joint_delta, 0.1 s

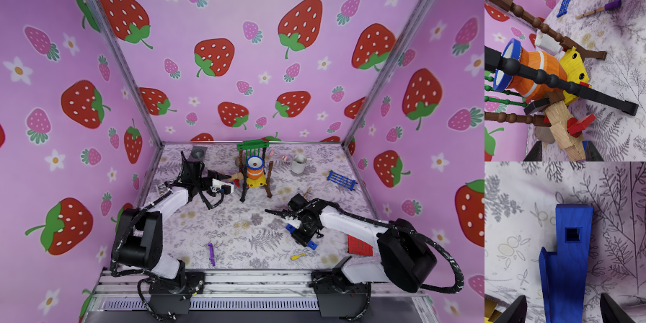R joints 34 79 40 -50 0 -14, 167 -193 34, 2 0 -100, 75 -67 1, 61. L joints -9 87 50 -4 45 89, 361 120 164, 40 -80 -45, -66 9 -75, 36. Camera -124 55 882, 64 0 -77, 0 -100 -1

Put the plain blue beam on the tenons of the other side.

R497523491529499503501 L500500500500500500501
